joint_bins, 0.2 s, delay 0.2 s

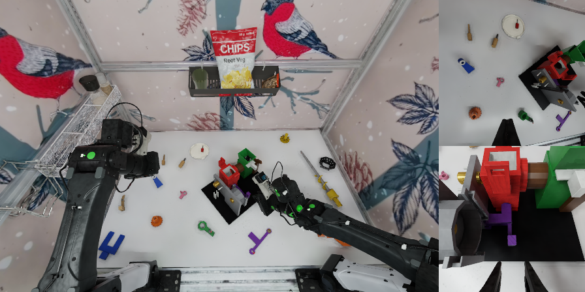R joints 39 70 37 -10 1 2, 271 -90 111, 56 46 -68, 60 -80 -4, 26. L joints 0 75 94 -78 13 -8, 288 271 300, 49 -22 -84, 0 -97 25, 0. Camera -51 62 798, 65 0 -76, -1 -100 -1

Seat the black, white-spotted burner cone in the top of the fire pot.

118 130 132 118 133 140 92 128 128 128 128 128 128 0
